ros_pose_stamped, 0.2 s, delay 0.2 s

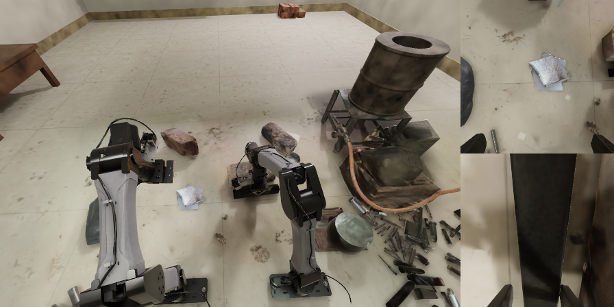R 368 -107 47, -1 -1 -100, 100 9 -2, 42. L 282 252 315, 47 -1 -88, -2 -100 0, 92. Camera -87 16 826, 66 -1 -75, -4 -100 -2
right_pose: {position: {x: 0.3682, y: -0.1066, z: 0.0471}, orientation: {x: -0.674, y: -0.739, z: 0.010, w: 0.001}}
right_gripper: {position: 0.0417}
left_pose: {position: {x: 0.2819, y: 0.2515, z: 0.3151}, orientation: {x: 0.970, y: -0.011, z: 0.243, w: 0.005}}
left_gripper: {position: 0.0920}

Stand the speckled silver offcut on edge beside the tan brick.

right_pose: {position: {x: 0.3625, y: -0.1076, z: 0.1193}, orientation: {x: -0.672, y: -0.737, z: -0.054, w: -0.055}}
right_gripper: {position: 0.0415}
left_pose: {position: {x: 0.2818, y: 0.2515, z: 0.3152}, orientation: {x: 0.970, y: -0.011, z: 0.243, w: 0.005}}
